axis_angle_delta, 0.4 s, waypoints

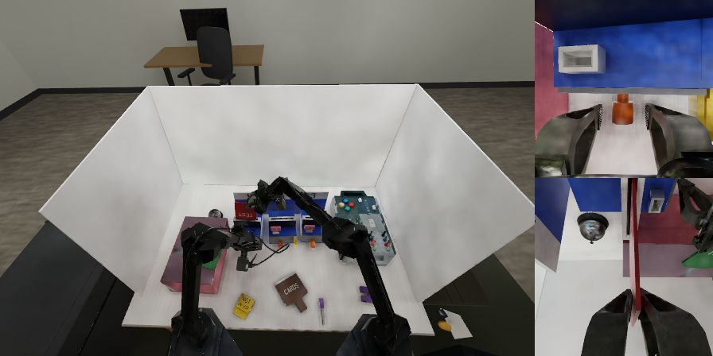R 460 165 232, 2 69 -72, -100 3 0, 3. L 376 188 37, 35 18 -92, -3 -98 -21, 45. Camera -123 36 1010, 69 4 -72, 3 -100 -3

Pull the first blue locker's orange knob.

right position: -0.1 -0.6 -0.8; rotation: -0.81 0.29 -0.51 0.9; gripper: 0.0
left position: 0.0 0.0 0.0; rotation: -0.86 -0.38 -0.35 0.1; gripper: 4.5
